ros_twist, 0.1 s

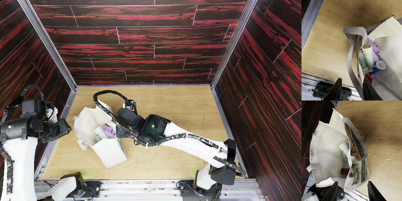R 196 65 310, 49 50 -71, 27 -86 -43, 46. L 197 329 282, 44 -2 -90, 37 -91 20, 32. Camera -119 -59 886, 63 0 -78, -1 -100 -1

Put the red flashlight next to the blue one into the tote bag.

right_twist: {linear: {x: 0.009, y: -0.014, z: -0.059}, angular: {x: -0.20, y: 0.04, z: -0.06}}
right_gripper: {position: 0.047}
left_twist: {linear: {x: 0.007, y: 0.004, z: 0.013}, angular: {x: 0.03, y: -0.06, z: -0.01}}
left_gripper: {position: 0.032}
